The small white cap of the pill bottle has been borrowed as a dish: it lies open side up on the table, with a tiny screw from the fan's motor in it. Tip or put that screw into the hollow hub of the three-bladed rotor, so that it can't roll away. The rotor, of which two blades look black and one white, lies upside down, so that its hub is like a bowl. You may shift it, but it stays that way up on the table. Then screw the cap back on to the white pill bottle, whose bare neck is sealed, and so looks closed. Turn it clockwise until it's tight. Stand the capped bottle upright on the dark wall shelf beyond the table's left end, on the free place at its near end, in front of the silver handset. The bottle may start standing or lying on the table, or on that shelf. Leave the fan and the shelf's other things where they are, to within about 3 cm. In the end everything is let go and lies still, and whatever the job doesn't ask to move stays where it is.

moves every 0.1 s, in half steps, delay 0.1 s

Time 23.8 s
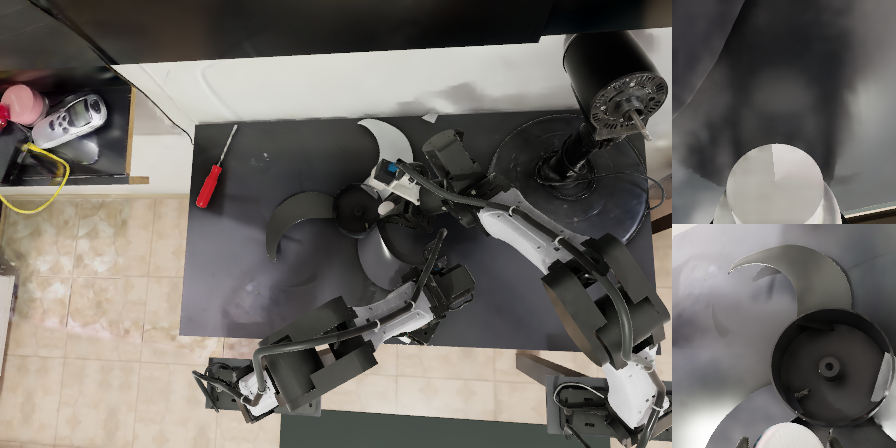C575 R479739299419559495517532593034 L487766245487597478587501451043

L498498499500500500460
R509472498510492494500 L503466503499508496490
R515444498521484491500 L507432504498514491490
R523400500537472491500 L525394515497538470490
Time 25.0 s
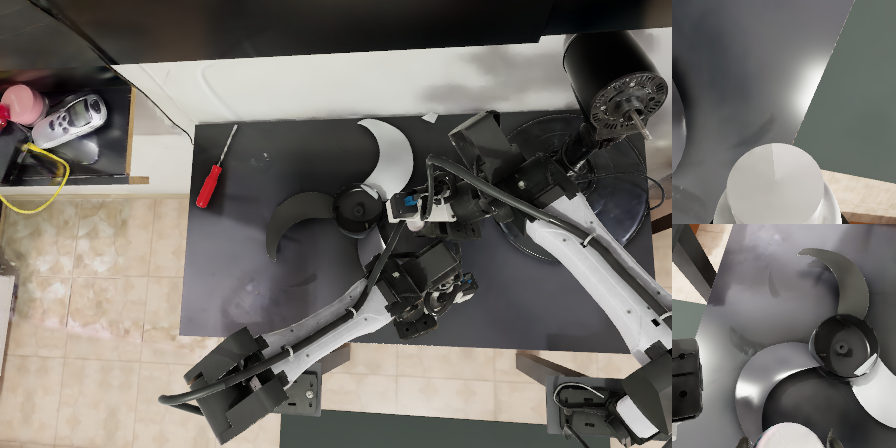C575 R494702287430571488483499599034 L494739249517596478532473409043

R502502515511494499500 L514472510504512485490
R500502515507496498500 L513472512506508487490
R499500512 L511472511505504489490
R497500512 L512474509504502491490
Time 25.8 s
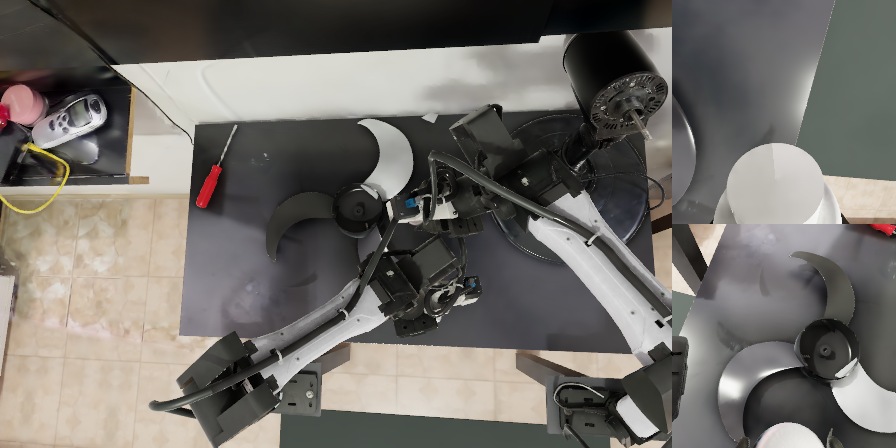C575 R494701289431572490479493598034 L496735250522595478522473406043

hold
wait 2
R512474503508498500500 L502486499503514488490
R525448507518496501500 L505472497506530477490
R545414503532492502500 L505454495512552464490
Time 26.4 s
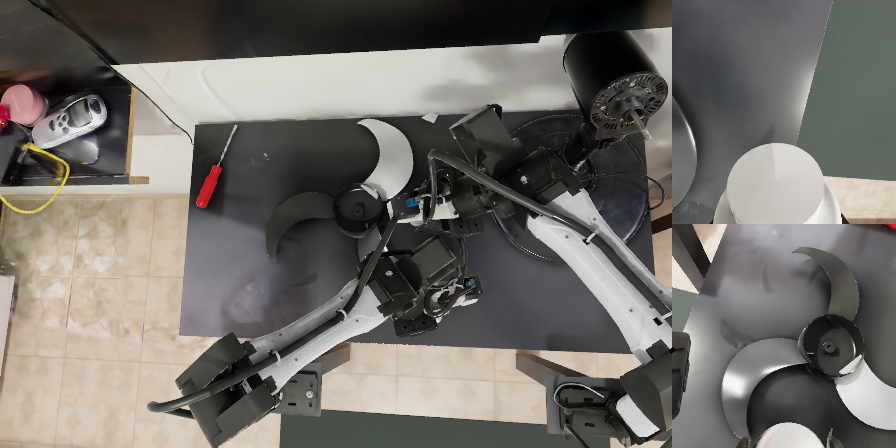C575 R495701289432573490479494598034 L496734250524595478519474405043

R558386491543486503500 L505448495518566455490
R560380454541470509500 L503446495523578452490
R553390425538456514500 L500448492527582453490
R538420394526444519500 L500448492529584452490
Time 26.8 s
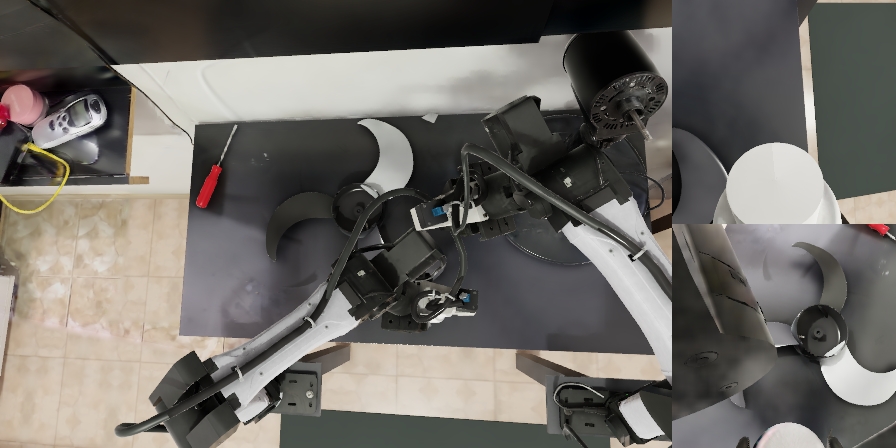C575 R505689285434575493471483594034 L498722252540589479485484402043

R521438379516436525500 L503442490532584450490
R515436374518436527500 L512434493531582444490
R515428374521438528500 L524422496529582435490
R504436369526442528500 L538402496523574428490
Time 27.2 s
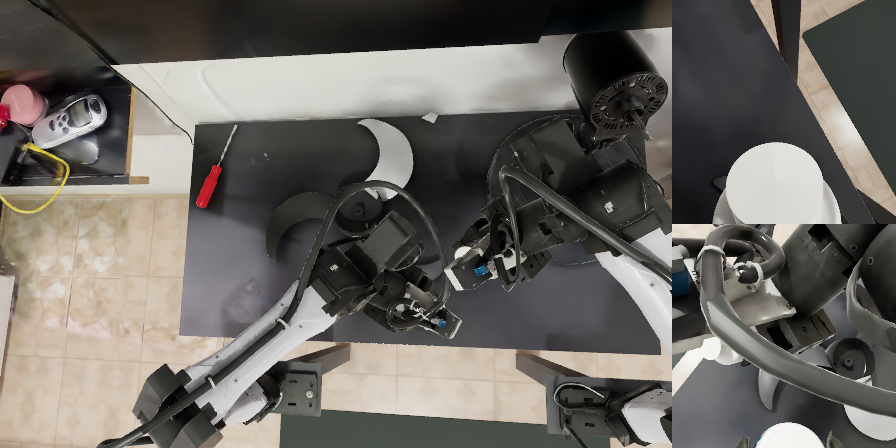C575 R511680268434572478448477582034 L498713253553581475448508415043

R488448364528446528500 L548388492518570422490
R472476385519460522500 L539402479510552440490
R467504413507476512500 L525426467502536461490
R476514448497490505500 L513466473497520481490
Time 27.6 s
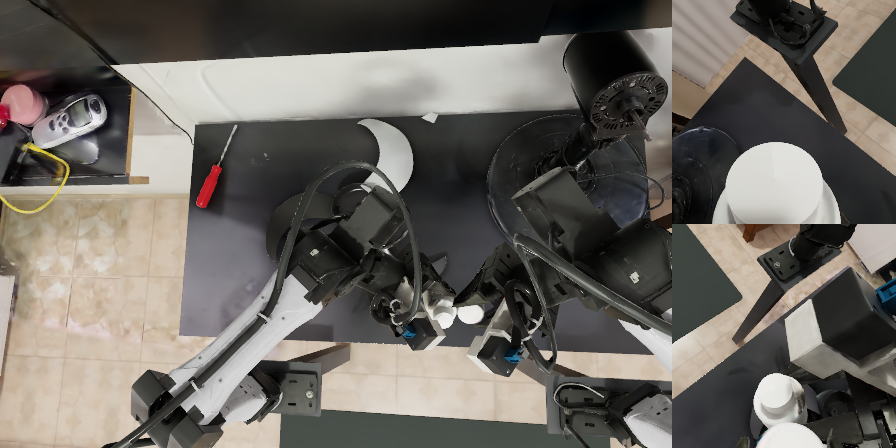C575 R509672251433568471433459562034 L504695253569563465433538437043

R493514465490498499500 L511488482494510490490
R502506478492500500500 L507496487495506495490
R502502478493500502500 L507500489495504497490
R502500478 L506500491497504497490
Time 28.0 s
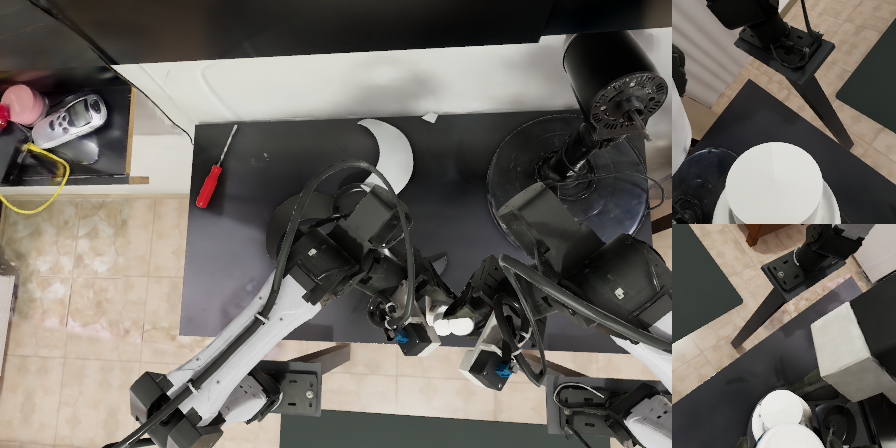C575 R507674248433568469431459560034 L504692252570560461432541439043

R502500478 L504502491
R499496481 L503502495
R499498487 L503504497
R498500493 L503504497
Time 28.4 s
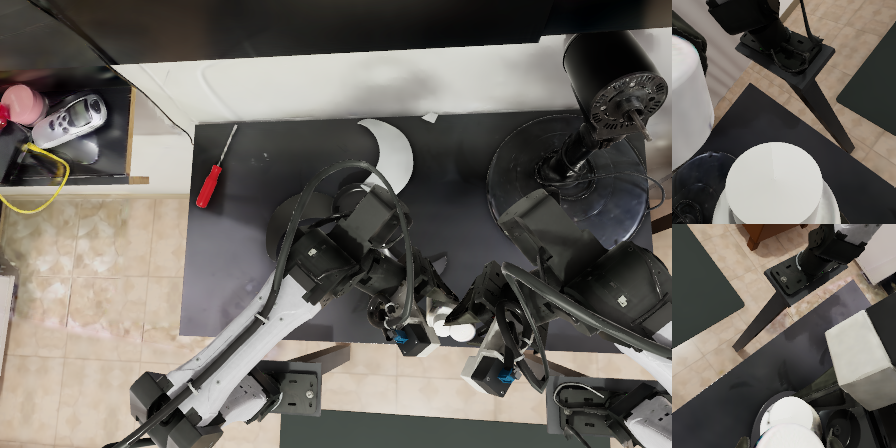C575 R508674246433567468432460561034 L505692251571558460432541440043

L502506499
L501506498
L500506500
L500506500
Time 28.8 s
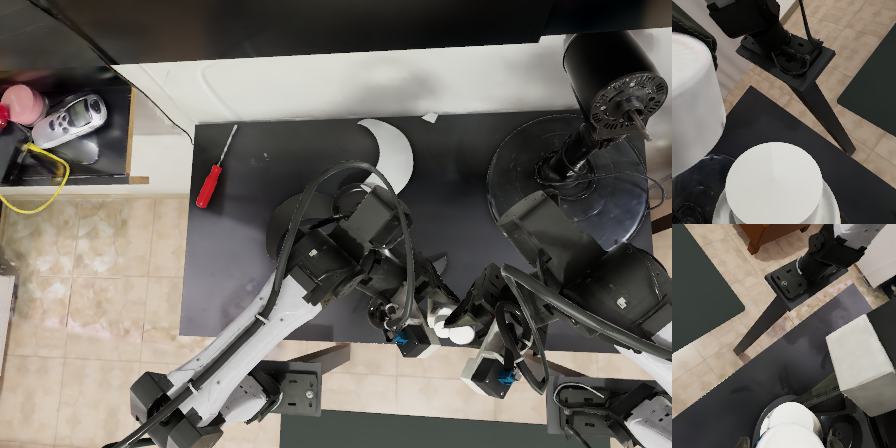C575 R507674245432566467432460561034 L505691251571558460432542440043

L500506500
L500506500
L500506500
R490510497 L498506499
R479522494 L498508501
R474526487 L498508499
R477526484497502495500 L498506499
R486522490498504493500 L498506499
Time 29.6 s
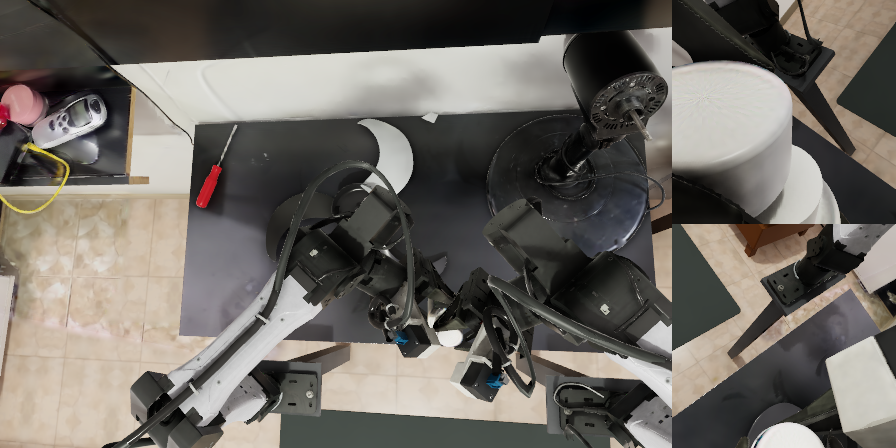C575 R503677244431565467431458559034 L505692251571558460432542440043

R494520498500504494500 L498504501
R499522512500504492500 L498504501499502502490
R502526517502500492500
R504536526503496488500 L500500500498506506490
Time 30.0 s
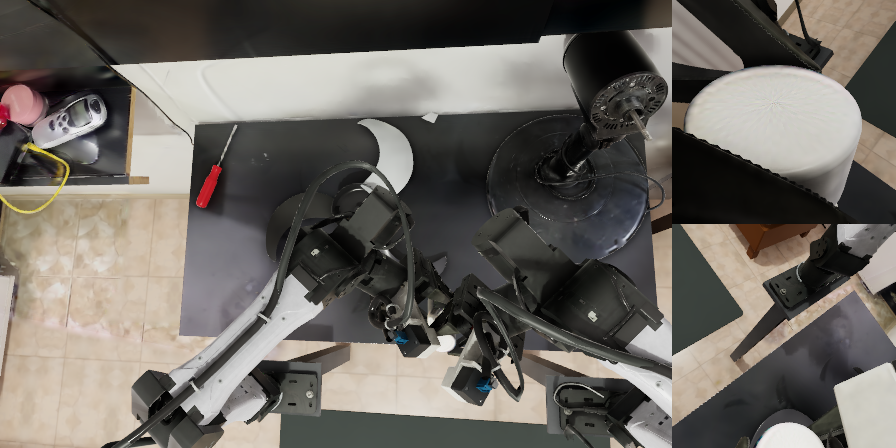C575 R502679242432565466431459560034 L505693251570558459431541440043

R502546532502490486500 L500496500500508508490
R500552537505486483500 L503490505504512507490
R501544544511484482500 L504486509509516504490
R501534542515486483500 L508476508510514501490
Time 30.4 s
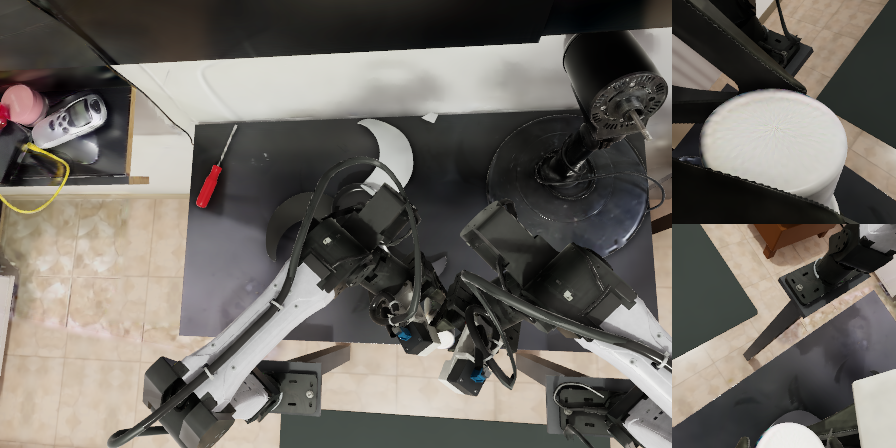C575 R502684243437567460426464556034 L504695250564561453425534443043

R503540542513490481500 L509478506508510500490
R501538542513498483500 L509478506
R502538540512504485500 L510478503501496498490
R502534540511514490500 L510476501496488493490
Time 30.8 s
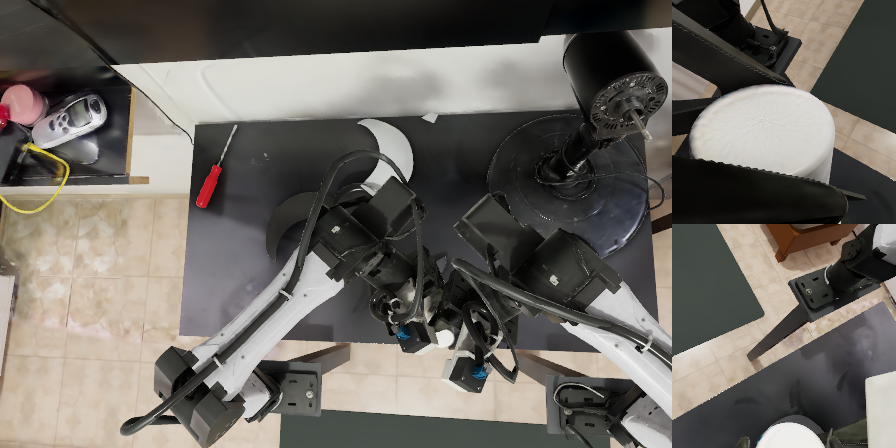C575 R502684243441568457422464550033 L503696251560565452421536451043

R502534540509524496500 L509474498493480488490
R502532532504530499500 L507474489491476485490
R503520521499532504500 L505466483490476483490
R502508517496532509500 L505460483491478481490
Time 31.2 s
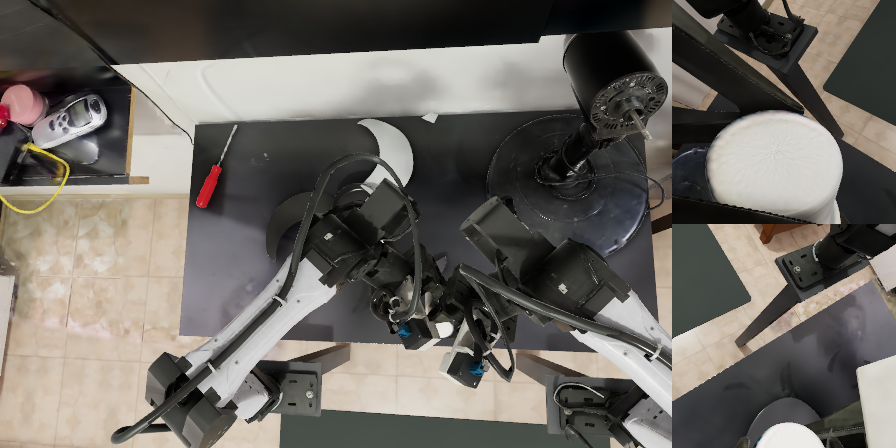C575 R502688247436569467427459554033 L504697253566563459427540445043

R503504513493532511500 L505462483489478480490
R500506515493532511500 L505462481487478480490
R500506515491532510500 L503462480485478479490
R501506513491532512500 L503462480485480479490
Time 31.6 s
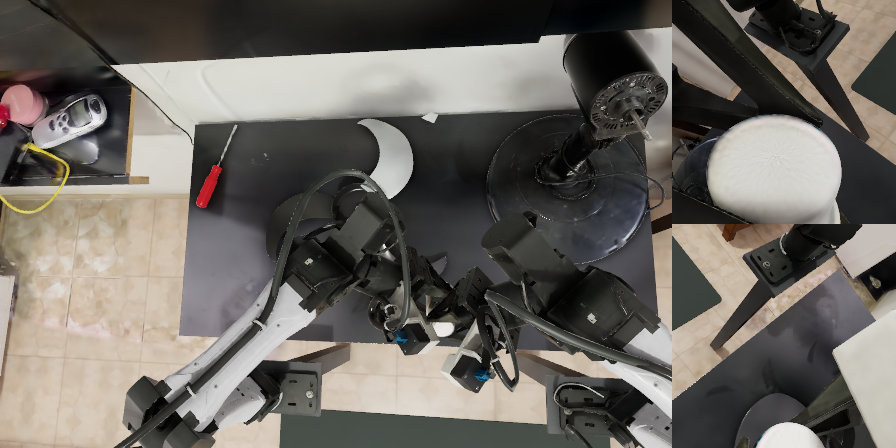C575 R502688247426563477440451563033 L505697254575558469438547438043

R499508512491532512500 L503464480485480479490
R501510513491532510500 L503464480484482481490
R500512515489532510500 L503466480484482481490
R502498507488524505500 L503470480487488486490
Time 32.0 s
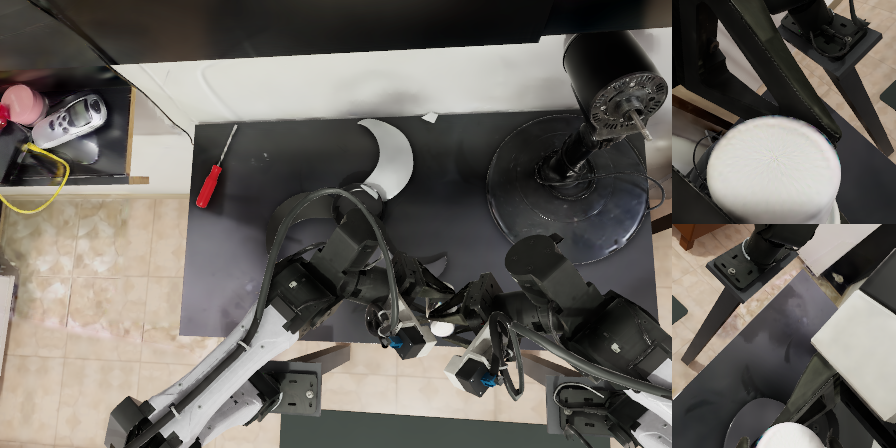C575 R501686247416553488455445571034 L505696254584550478450552430043

R502486494487514501500 L503472482487494493490
R501490498492508498500 L502476486491498496490
R499496504497506497500 L501480490495498497490
R498498506499506496500 L499482496
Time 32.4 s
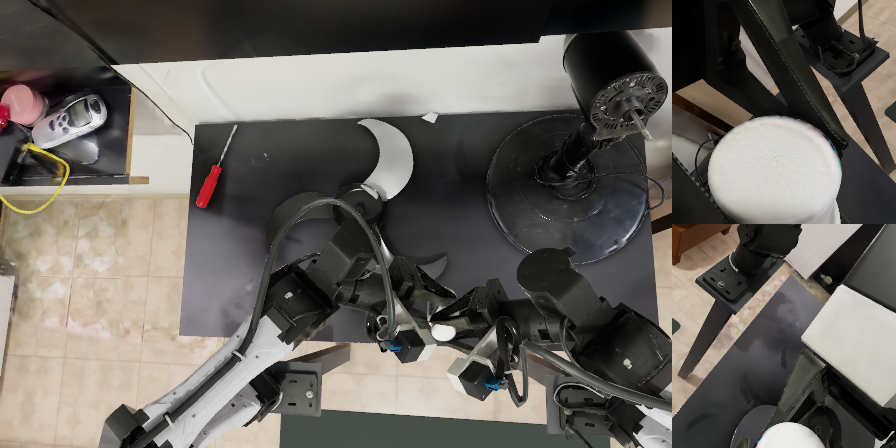C575 R502685246414549490461447576034 L505694252586546478454550426043

R498498506 L499482496
R498500508 L501484498
R499502510 L500486500
R499502510 L500488500
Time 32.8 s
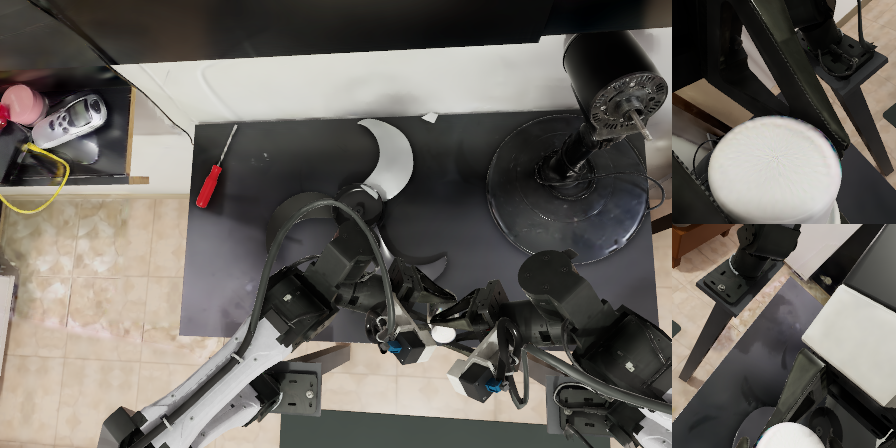C575 R502684246413549490462448576034 L505694251586546478455549425043

R499504510 L500488500
R499506510 L500492500
R499508510 L502494501
R500508508 L502494501
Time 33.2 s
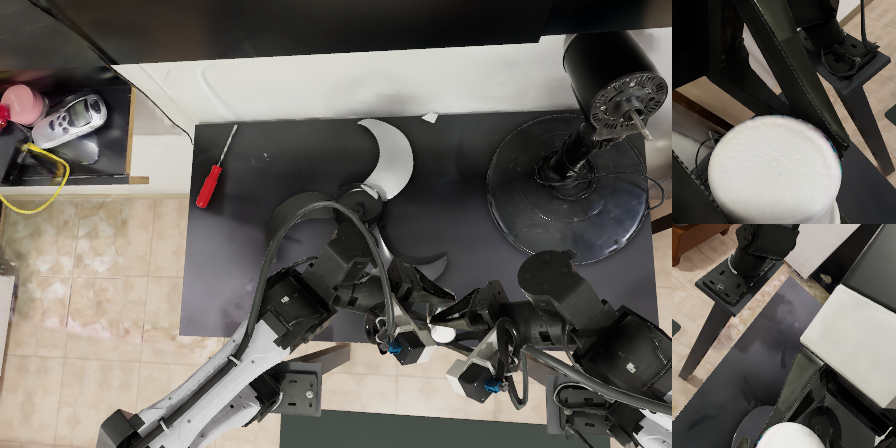C575 R502683246414550491462448576034 L505693251586546479456549425043

R500506506 L502494499
R498506506 L502494499
R498504506 L501494498
R501504504 L501494498
R501502504 L501494498
R501502504 L501494498
R501502504 L501494498
L501494498
L501494496
L501494496
R500518515502504499500 L501494496
R500534525503506495500 L501494498501500496490
R501534521503508497500 L503496497
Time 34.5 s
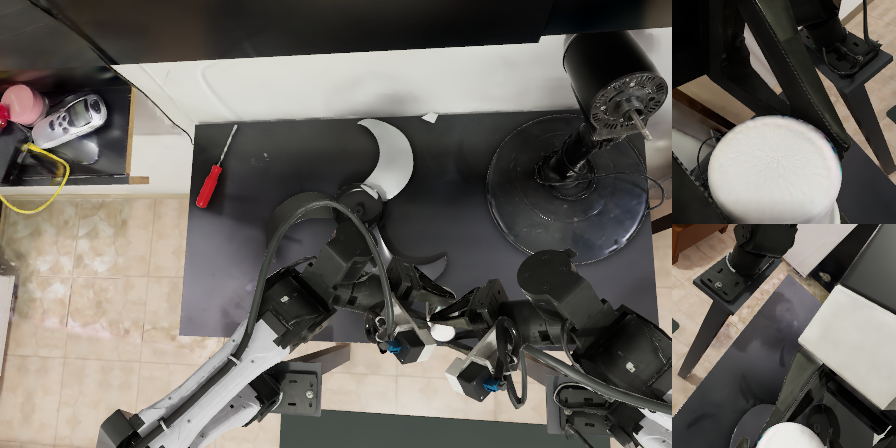C575 R501683246414550492462447576034 L505693252587546480456550425043

R503534513501506498500 L504498493499500496490
R504532509498514501500 L505498489498494493490
R502528507497520505500 L506494487497488489490
R504526507494526509500 L504494485493484488490
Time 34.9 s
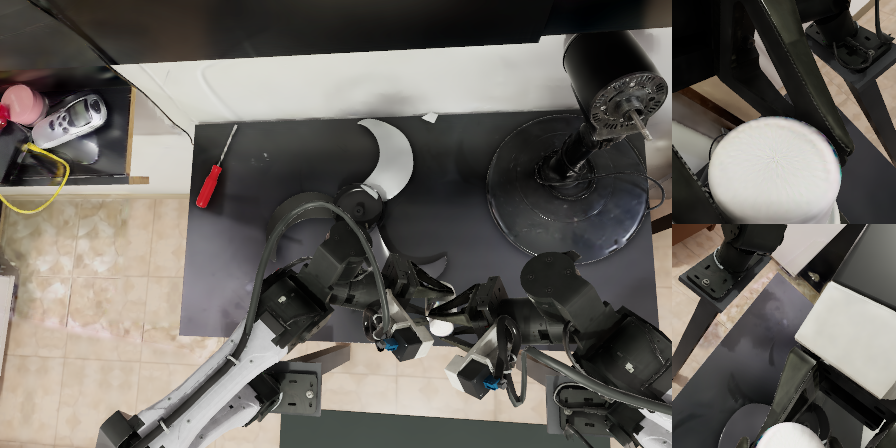C575 R501683248411546496467443575034 L505693254589543485461554426043

R505530505492530508500 L503502480488482491490
R505534503488532507500 L506506479486482492490
R507536504486532507500 L506508479488482491490
R506536508486532507500 L507508483488482491490
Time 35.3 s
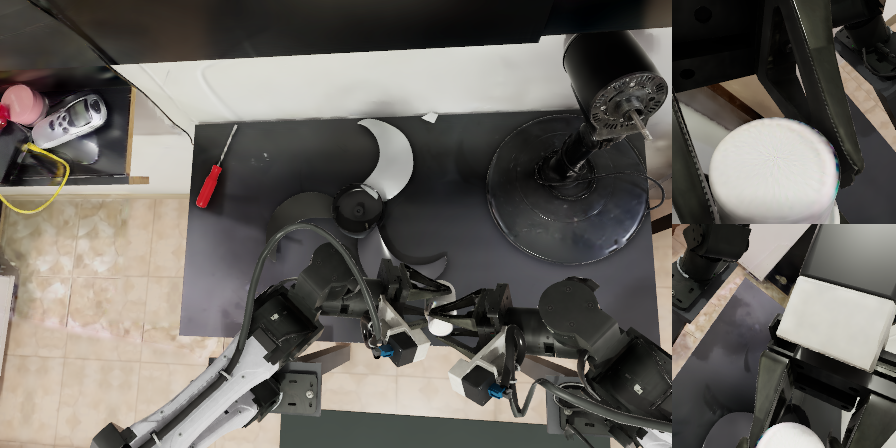C575 R501682248407536508483438577034 L505691254594535494474558423043

R506536508486532507500 L506510485488482491490
R508536508488532507500 L506508485490482491490
R508536508488532507500 L506508485490480491490
R508536510488534507500 L507508487490480491490
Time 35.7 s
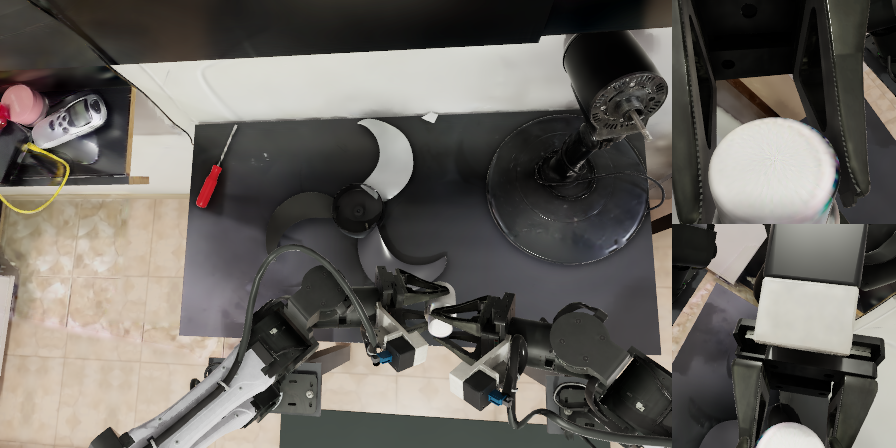C575 R501681248406527519498438579034 L505691254596527504486559420043

R507538512487534509500 L507510489490480489490
R507538512487532509500 L507512489492480490490
R508542508487530509500 L507516489492480492490
R507526496488520505500 L507516487493488496490
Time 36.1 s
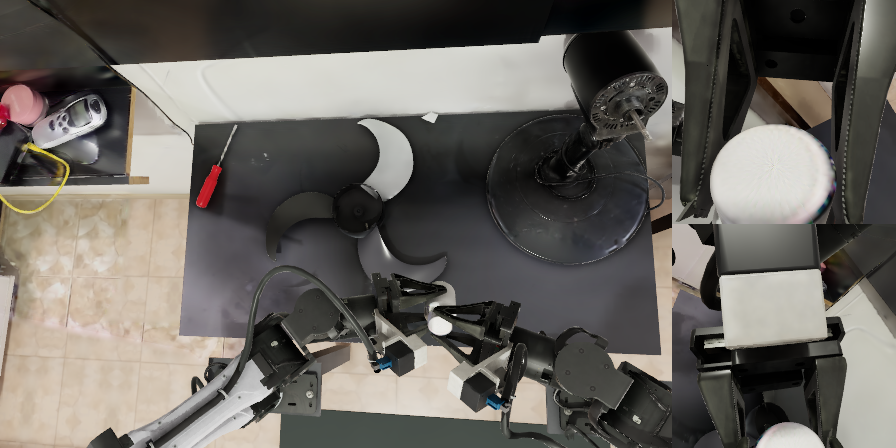C575 R501681249408518534517440578034 L505690254597519515501559419043

R508514486491510502500 L507516487494494500490
R506512487492502498500 L506516487495498503490
R503516490494498498500 L504518491
R502516492495498497500 L503520495
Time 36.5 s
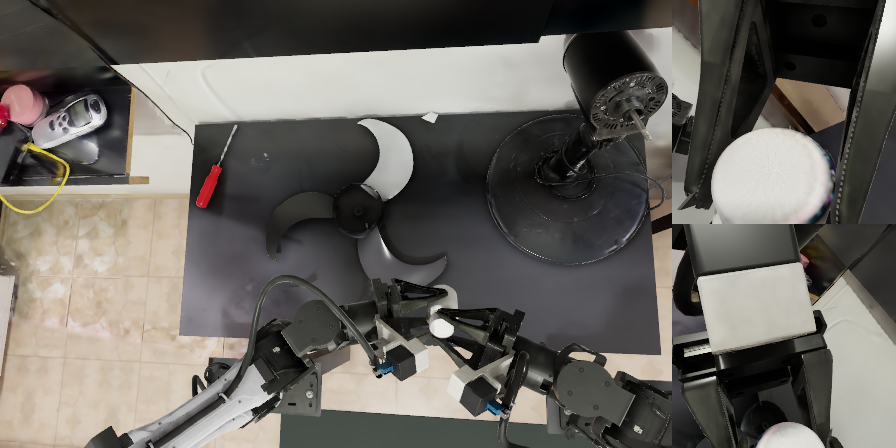C575 R501681248410516540524442578034 L505689253597517517504557418043

R502518492495496497500 L503520495
R500516492497496497500 L502520494
R500516492497496497500 L502518494
R501516490497496497500 L502518494
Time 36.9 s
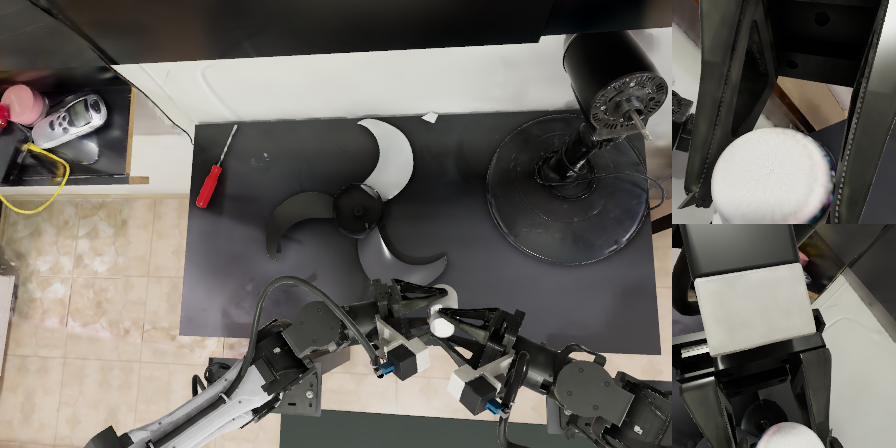C575 R501681249410516540525443578034 L505690253597517518505557418043

R501516490497496497500 L502518494
R500514492496496499500 L502518494
R500514492496494499500 L502516494
R501516490497494497500 L502516492
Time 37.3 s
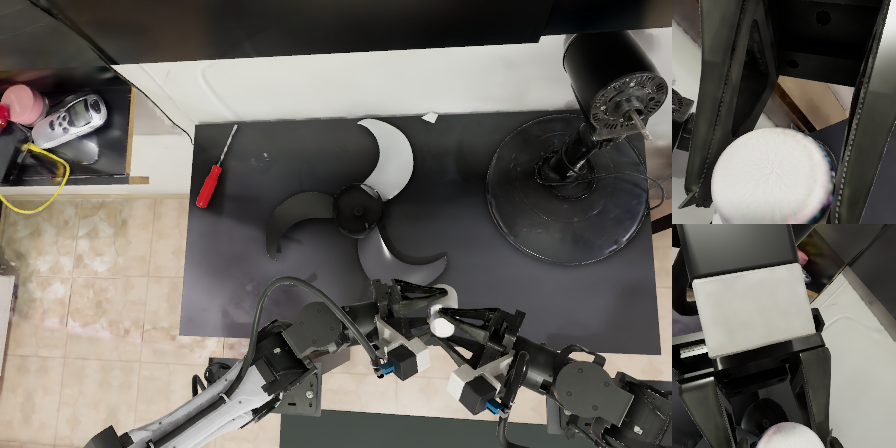C575 R501681249410516541525443578034 L505690253597517519506557418043

R501514490497494497500 L502516494
R499514489497494497500 L502516494
R501514490497494497500 L502516492
R501514490497494497500 L502516492
R501520496496498499500 L502516494498500501490
R502526501496502499500 L502516494498498499490
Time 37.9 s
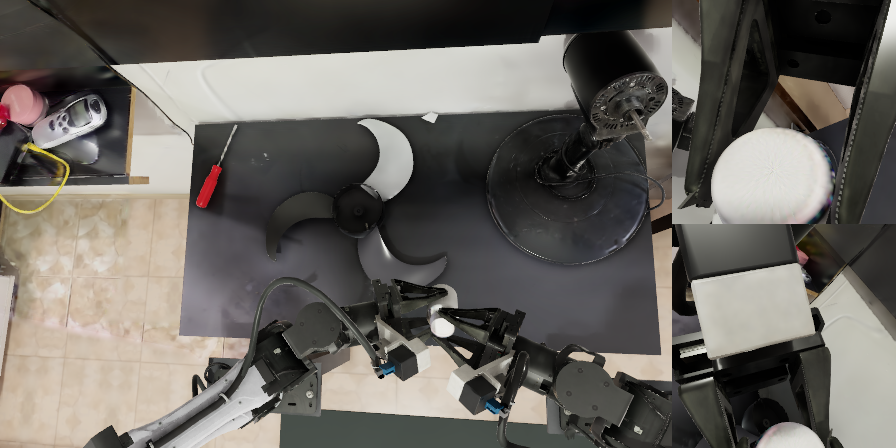C575 R501681249410516541525443578034 L505690253597517519506557418043

R503530503495508503500 L502516494497492497490
R503534505494516507500 L502520494497486497490
R503530503495522511500 L502520494496482493490
R504524501494526513500 L502518494496480491490
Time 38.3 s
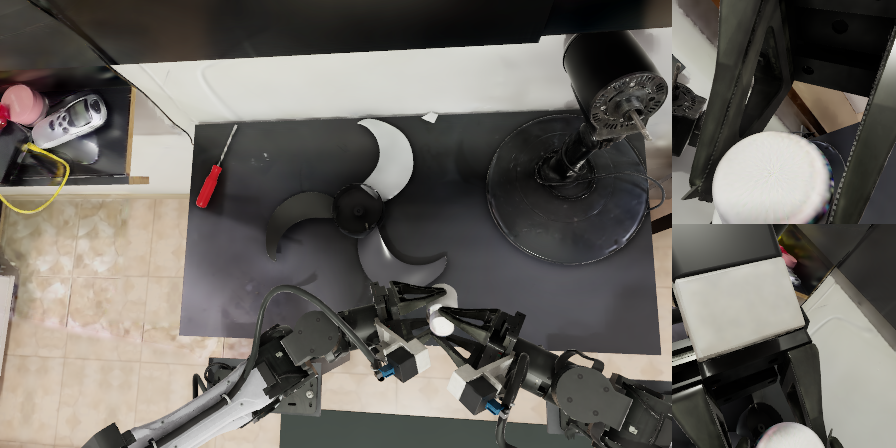C575 R501681249411510545532444576034 L505689254596511525514557419043

R506522500493534517500 L503520497495476488490
R508520500492540521500 L502522499493470486490
R510526503492544523500 L503530503491464485490
R511530505492546523500 L500536506491462487490
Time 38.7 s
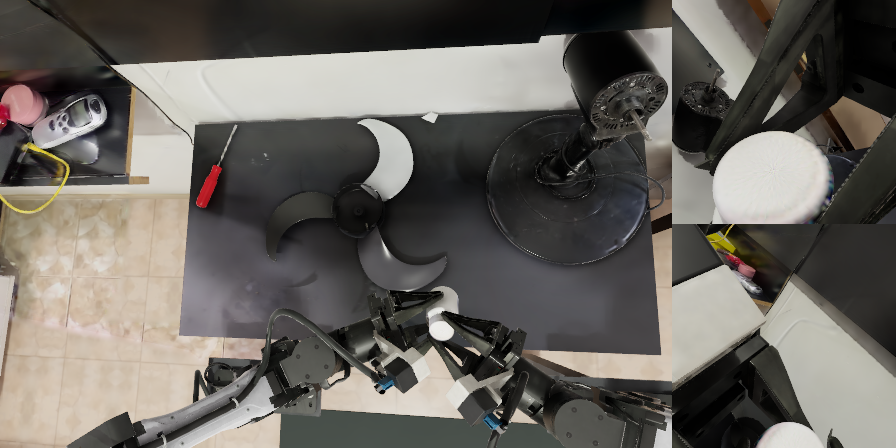C575 R501678248420496560554450568034 L505687253593497538533554423043

R511534507492536514500 L500540506491468496490
R511534505492526508500 L500538506493476502490
R508524502495512503500 L501530504498486506490
R504522499 L499528504500492508490
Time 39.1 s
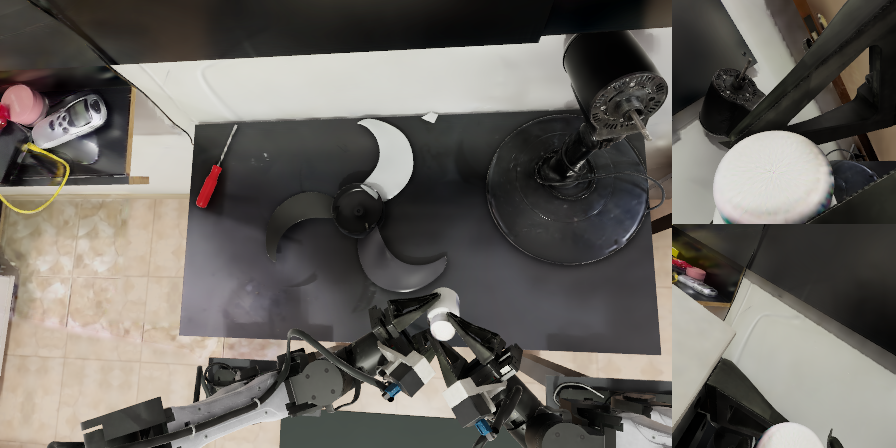C575 R502679248435489575571458556034 L506688253586491551549547427043

R502518499497498497527 L499524504502496509490
R501516496499496498527 L499522504502496509490
R498516493499492498514 L500518508500494506490
R492516490499488496500 L497508510499494504490
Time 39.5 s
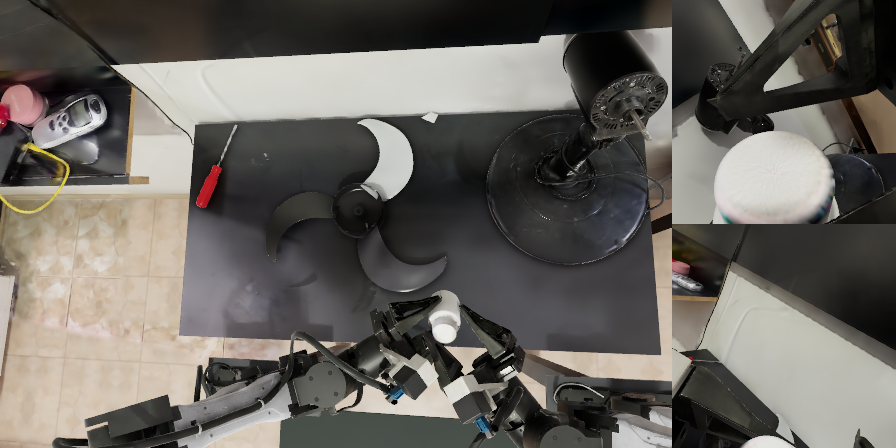C575 R504680249439490579575460553060 L506690252586493551547550427043

R490514489501488496500 L497504512499494502490
R490512489501490496500 L495500511500494500490
R490510489501490496500 L495498511499494498490
R492504492501492498500 L496496509499494498490
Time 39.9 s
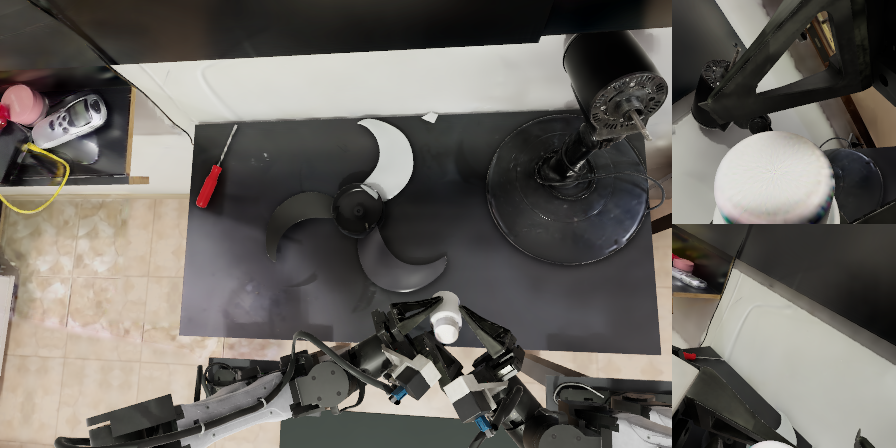C575 R504682249438491578573459554060 L506692252586495551546551427043

R493504494501494498500 L496494509499494498490
R495504495 L496494507
R497504497 L497494505
R499504498 L499494504
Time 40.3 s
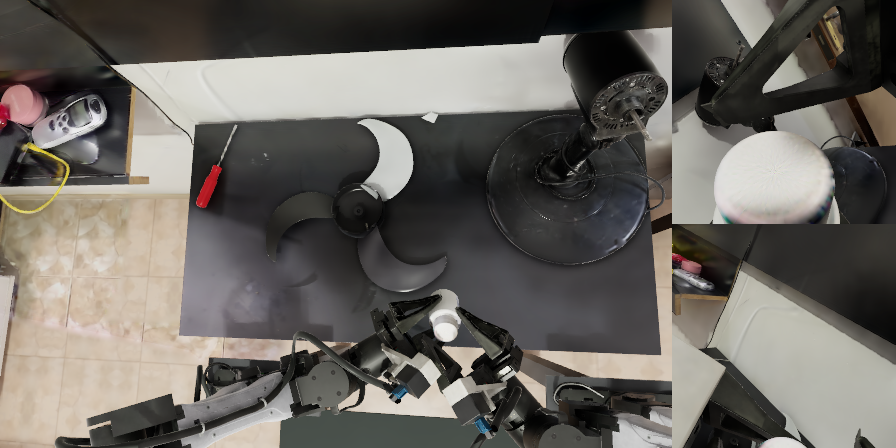C575 R503682248436491576572459556060 L506692253585495552547551428043

L499496504
L499496502
L500496500
L500496500
L499496502
L499496502
L500496500
L500496500
L500496500
hold
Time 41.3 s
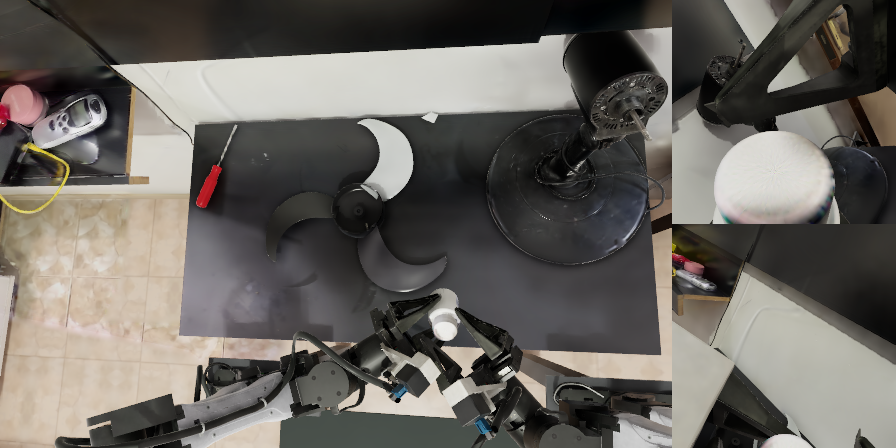C575 R503682248435491575571459557060 L506692253585495553548550428043

R505500497502492494500 L501496498501508504490
R508502494501484490500 L501496498500514508490
R511496490501468482500 L503488495503528513490
R509486488499454479500 L509482490504542518490
R504470486498440477500 L513478483504556524490
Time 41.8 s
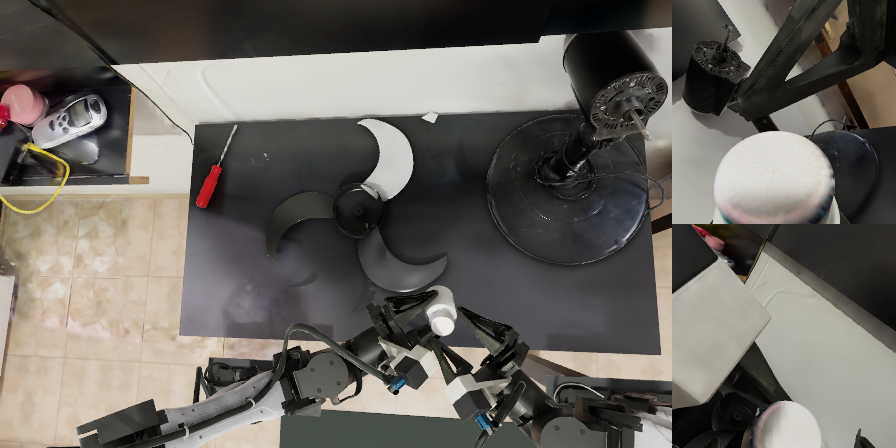C575 R505688248429503570559449562060 L504695255587505549540552424043

R491448479497428479500 L515476473507566527490
R479414472500426492500 L514500464509566529490
R472394464505428503500 L510520461508560531490
R474400464511446511500 L509524465506546522490
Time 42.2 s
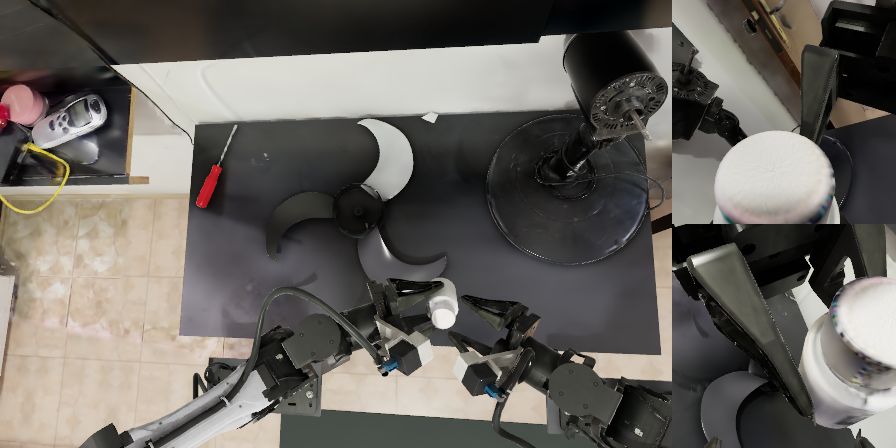C575 R509695251418530548527446580060 L505689255595515527516553417043

R479408470514464516500 L507522473507530512490
R479416476514476518500 L507530475504522509490
R481418478513480520500 L507532481501516511490
R480418480513482520500 L507532481501514511490
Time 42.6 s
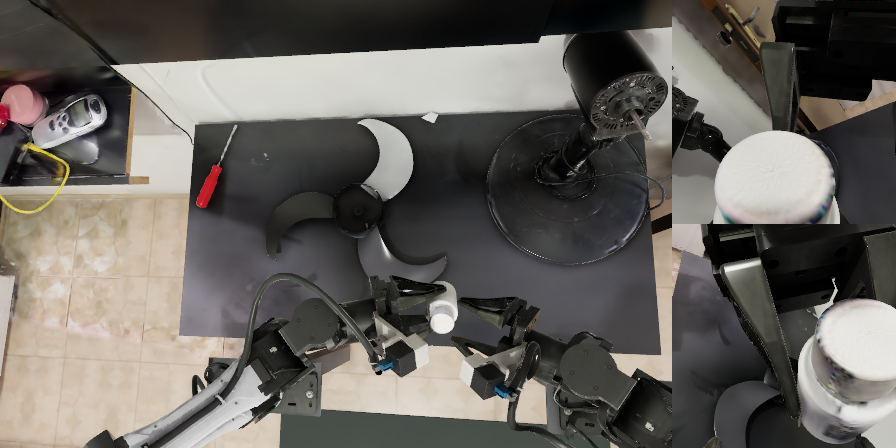C575 R508693249413531538517446583060 L505688254597517519506556417043

R480420480513484520500 L507532483501514511490
R480420480514484518500 L507530483500512508490
R482422483514484518500 L507530483497512510490
R482420483513486520500 L507530483497512510490
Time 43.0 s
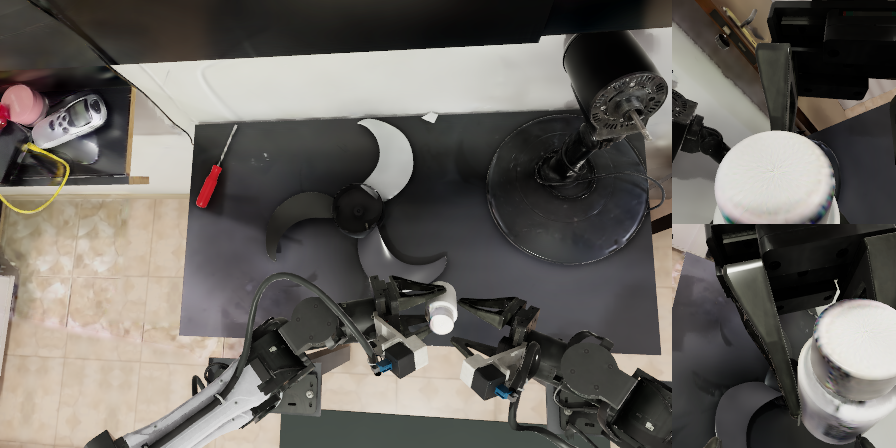C575 R508693249413531537516446583060 L505688254597517518505557418043

R482420483511486520500 L507530483497512510490
R482422483511486520500 L507530483498510508490
R482420483511486520500 L507528483498510508490
R482422483511486520500 L507530483497510510490
R482420483511486520500 L507530483497510510490
R482420483511486520500 L508530486497510510490
R482420483511486520500 L508532486497510510490
R500500500500500500500 L500500500500500500490
L500500500
L502504501
R498496499 L502506501
R511496497 L502506501
R522498495 L500506500
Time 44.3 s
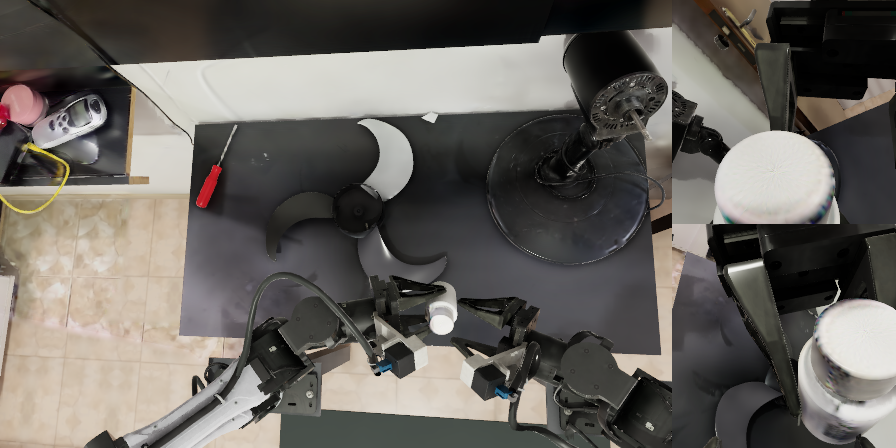C575 R508693249413532537516447583060 L505688254597517518505557418043

R524480496503498505500 L500506500
R522460504508500510500 L500510500
R509436506511498513500 L500510500
R498414508514496516500 L500510500
